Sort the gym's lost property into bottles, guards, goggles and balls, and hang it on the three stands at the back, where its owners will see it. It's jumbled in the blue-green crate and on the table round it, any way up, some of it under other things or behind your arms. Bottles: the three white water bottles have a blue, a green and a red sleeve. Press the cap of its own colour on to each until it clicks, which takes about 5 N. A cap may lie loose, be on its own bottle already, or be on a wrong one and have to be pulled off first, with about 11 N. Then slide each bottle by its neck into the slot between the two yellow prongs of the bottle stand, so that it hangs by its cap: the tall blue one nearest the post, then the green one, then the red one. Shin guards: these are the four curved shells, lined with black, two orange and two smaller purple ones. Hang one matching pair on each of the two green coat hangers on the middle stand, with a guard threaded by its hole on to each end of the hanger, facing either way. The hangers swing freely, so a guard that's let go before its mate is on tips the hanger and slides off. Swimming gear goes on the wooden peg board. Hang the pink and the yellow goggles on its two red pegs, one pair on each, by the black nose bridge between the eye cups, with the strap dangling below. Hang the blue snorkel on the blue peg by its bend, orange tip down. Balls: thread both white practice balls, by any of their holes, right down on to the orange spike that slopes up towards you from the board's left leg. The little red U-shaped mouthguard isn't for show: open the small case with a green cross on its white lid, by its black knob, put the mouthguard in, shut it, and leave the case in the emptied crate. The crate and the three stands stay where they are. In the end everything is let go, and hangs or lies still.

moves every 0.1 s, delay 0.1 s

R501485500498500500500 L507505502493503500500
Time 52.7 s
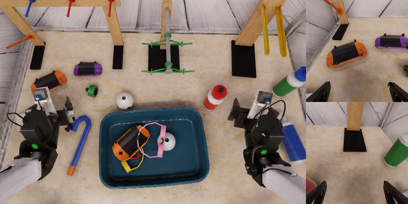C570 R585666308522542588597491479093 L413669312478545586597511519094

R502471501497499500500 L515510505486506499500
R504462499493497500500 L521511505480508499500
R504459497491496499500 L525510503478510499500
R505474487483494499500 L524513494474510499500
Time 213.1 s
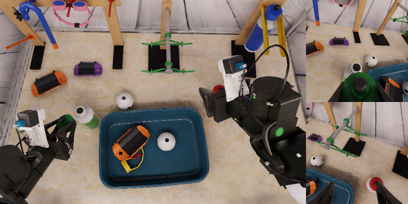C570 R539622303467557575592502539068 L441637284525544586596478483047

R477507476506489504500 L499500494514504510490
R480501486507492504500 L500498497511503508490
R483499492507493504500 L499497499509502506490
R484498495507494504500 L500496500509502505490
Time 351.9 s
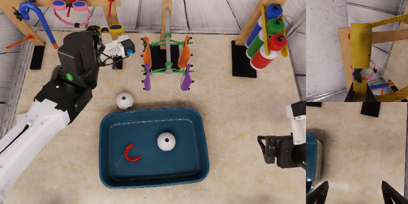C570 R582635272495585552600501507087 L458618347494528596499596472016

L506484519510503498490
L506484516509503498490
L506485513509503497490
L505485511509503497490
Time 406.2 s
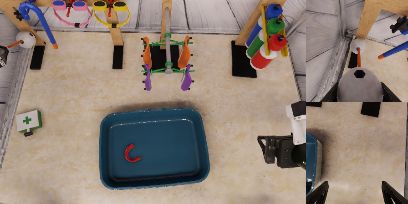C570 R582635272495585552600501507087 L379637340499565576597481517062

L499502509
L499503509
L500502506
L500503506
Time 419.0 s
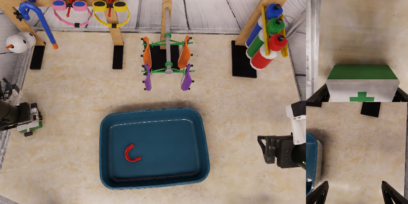C570 R582635272495585552600501507087 L385685296500600501596500527090

hold
hold
hold
L501499500499500500471
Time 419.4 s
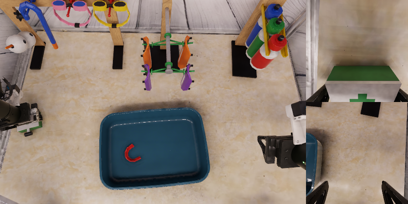C570 R582635272495585552600501507087 L385685296500600502596500527090

L501499500499500500471
L500499500499500501485
L501499500499500500487
L501499500499500500487
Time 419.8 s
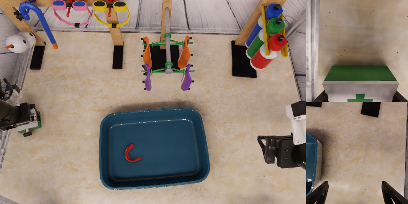C570 R582635272495585552600501507087 L385685296500600501596500527076

L501499500499500500487
L501490500
L501481500
L501468500
L500457502
L500463503
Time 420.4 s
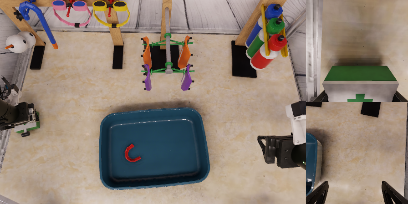C570 R582635272495585552600501507087 L385682295500600498596500527076

L501472501503500501490
L501479500503500501490
L501481501504500501490
L500481503505500501490
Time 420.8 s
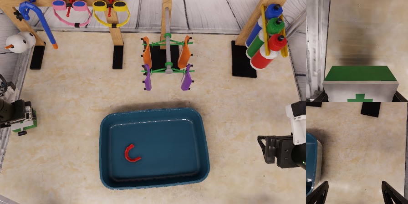C570 R582635272495585552600501507087 L385678294501600496596500527076

L500481504506500502490
L500483505505500502490
L500488504504500501490
L501496503
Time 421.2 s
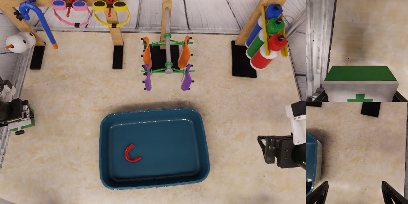C570 R582635272495585552600501507087 L384674295499600500596501527076

L501501502
L501502501
L500502501
L500502501
L500502501
L500502501
L500502501
L500502501
L500502501
L500502501
L511486502500505500490
L523470503499510499490
L535465501498516499490
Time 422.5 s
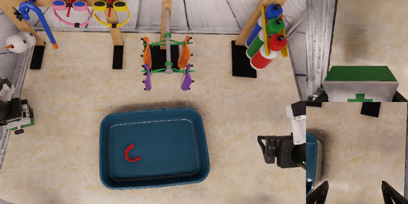C570 R582635272495585552600501507087 L386672296499600500597501525076

L541466497498519499490
L534475490497516499490
L534480487496517499490
L536483488496519499490
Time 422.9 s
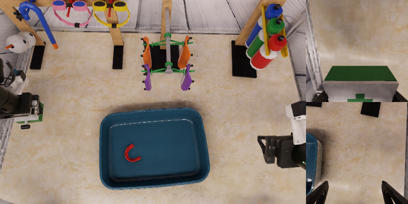C570 R582635272495585552600501507087 L398664298500600500600500508076

L529485489497516499490
L532485489498518499490
L534486488498519499490
L527488489499515500490
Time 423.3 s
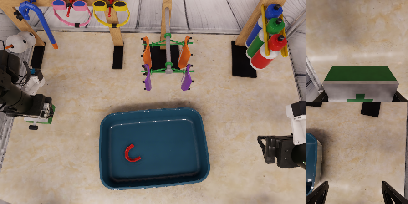C570 R582635272495585552600501507087 L408661296500600498599500490076

L531489487498517500490
L534491486497519499490
L526494485497516499490
L530494485497517499490
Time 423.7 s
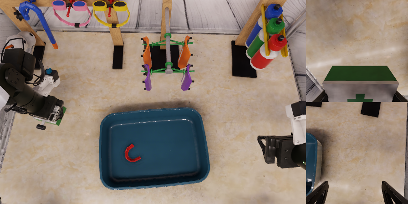C570 R582635272495585552600501507087 L419659295500600498596499472076

L533493484497519499490
L526494485497515500490
L531494484497517500490
L532494484498519499490
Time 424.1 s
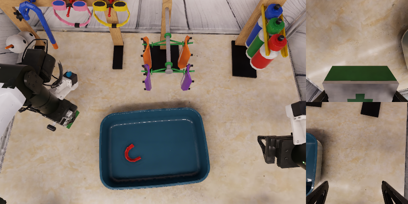C570 R582635272495585552600501507087 L430657293500600497589499455076

L524494486498515499490
L528493486498517499490
L532494486498518499490
L526494488499515499490
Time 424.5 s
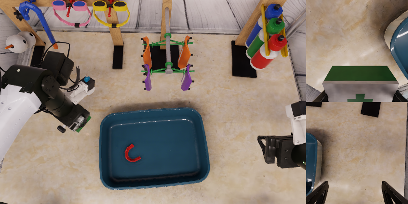C570 R582635272495585552600501507087 L439657291500600496580497440076

L530493490500517499490
L532493491500519499490
L525493493500515499490
L530496492500517500490
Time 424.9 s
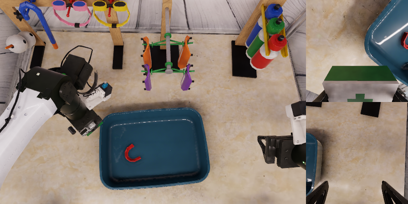C570 R582635272495585552600501507087 L450656289501600497568497427076

L532500490499519500490
L525501492498515500490
L529504492498517501490
L531507493498519501490
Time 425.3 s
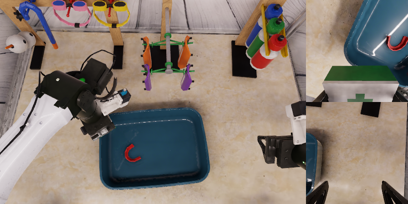C570 R582635272495585552600501507087 L461654286502600499554499416076

L524507494497515501490
L528508493498517502490
L532509494499519501490
L524508495499515501490
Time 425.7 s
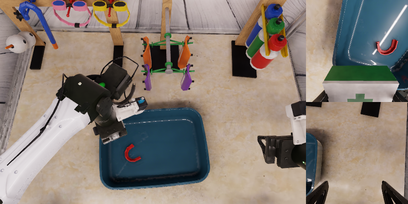C570 R582635272495585552600501507087 L471655284502600499539498408076

L528511494499518502490
L531512495500519502490
L525510498500515502490
L528514497501517502490
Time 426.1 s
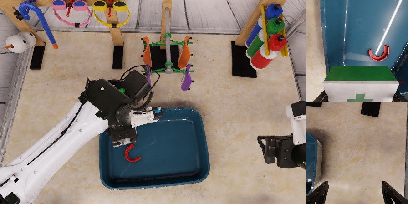C570 R582635272495585552600501507087 L480657282501600499522498402076

L530516496501519502490
L525514499501516502490
L527519498502517502490
L528522497502518502490
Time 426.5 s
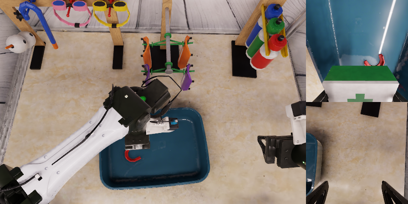C570 R582635272495585552600501507087 L490660279501600499504499400076

L525521498502516502490
L526528497502516501490
L523532498502514501490
L520534499502513501490
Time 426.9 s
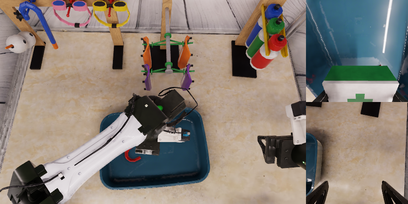C570 R582635272495585552600501507087 L499666277501600501488501401076

L512537498501510503490
L503537499500506503490
L498533500500504503490
L497526501501502503490
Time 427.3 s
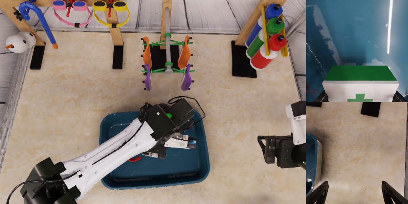C570 R582635272495585552600501507087 L504674276501600502479502402076

L497523502
L496521502
L495522500
L494520499499501503490
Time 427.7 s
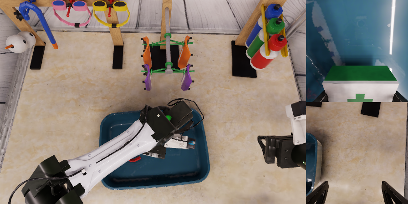C570 R582635272495585552600501507087 L504677277502600503479504402076

L494519499498501503490
L494519499498501503490
L494520499498501503490
L493520498498501503490
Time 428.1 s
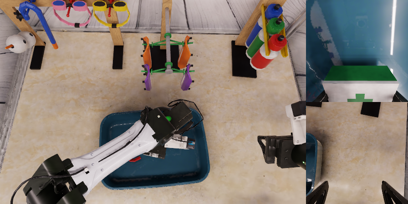C570 R582635272495585552600501507087 L504679277502600504479504402076

L493518497498500503490
L493515497498501503490
L494513498498501503490
L494513498498500503490
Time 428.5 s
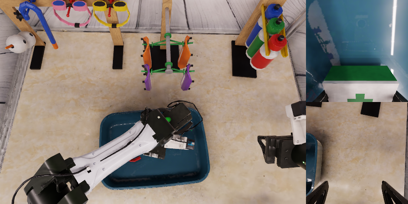C570 R582635272495585552600501507087 L504681277502600504478504402076

L494512497498500503490
L494511497498500503490
L495507498
L498503500
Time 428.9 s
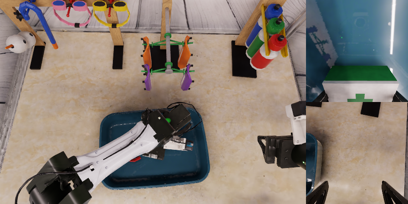C570 R582635272495585552600501507087 L503684276500600502478502402076

L498502500
L499502499
L499502499
L498502499
L498502500
L498502500
L499502499
L499502499
L499502499
L499502499
L499501499500500501516
L499501499500500501516
L499501500500500501512
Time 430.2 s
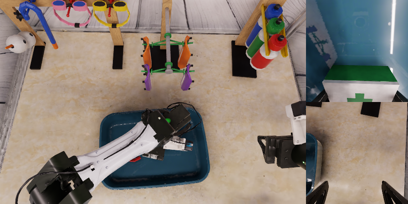C570 R582635272495585552600501507087 L503684276499600502478502402084

L501497501
L502495502
L502495501
L502491502
L502488502
L501488502
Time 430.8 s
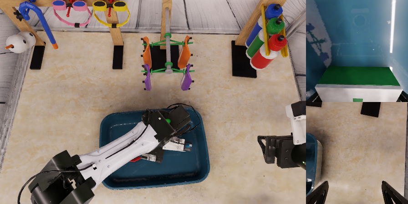C570 R582635272495585552600501507087 L502685276498600502478501402090

L502489502
L501480502
L501469502
L501457503
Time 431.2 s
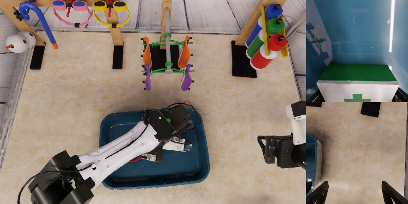C570 R582635272495585552600501507087 L502684276497600501478501402090

L500448502
L489443503
L477440504
L471455503
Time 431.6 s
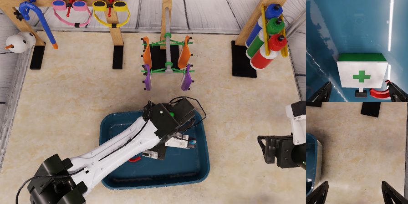C570 R582635272495585552600501507087 L503673277498600502477501403090

L473469503
L480484501
L484493498500501501500
L486494499
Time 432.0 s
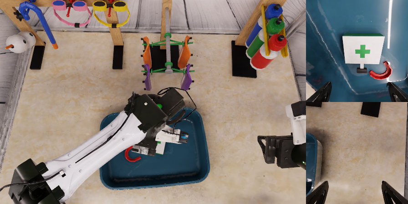C570 R582635272495585552600501507087 L496666279498600502478501402090

L488491501
L488490502
L488489502503500498500
L492488502503500497500
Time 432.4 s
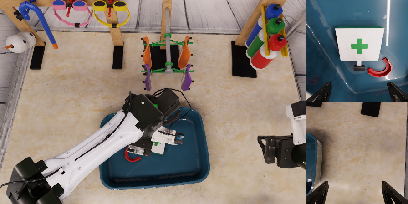C570 R582635272495585552600501507087 L492668279495600500478499403090

L496488503504500497500
L500487504504500497500
L500488503503500497500
L500488502503500497500
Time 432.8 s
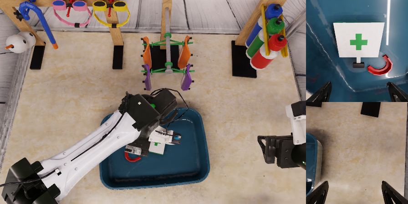C570 R582635272495585552600501507087 L491668279495600500478499403090

L500488502503500497500
L500489502503500497500
L500493502
L499498501
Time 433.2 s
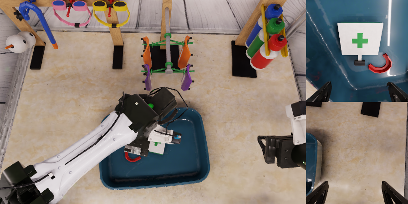C570 R582635272495585552600501507087 L491665279497600503477502403090

L499502500
L499503500
hold
hold
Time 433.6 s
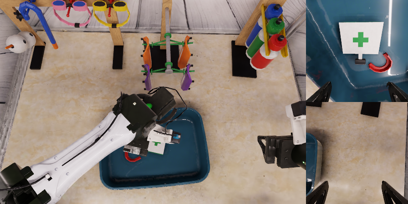C570 R582635272495585552600501507087 L491665279498600503477503403090

hold
L501514499498500499460
L501524498497500498460
L501530498497501497478
L505521499498501496500
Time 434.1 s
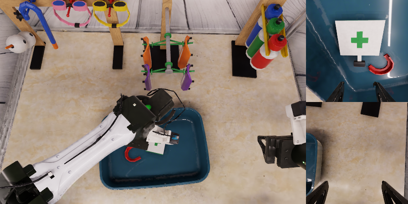C570 R582635272495585552600501507087 L489669279497600502478501403051

L508518501499501496500
L509516501499501496500
L507518499
L506518498
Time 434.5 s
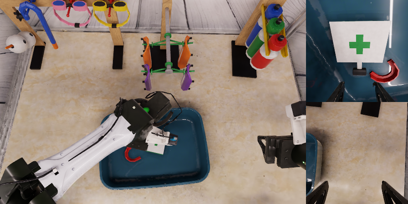C570 R582635272495585552600501507087 L490673279500600502477502403050

L505517498
L505517498
L504519497
L504519497497500500500
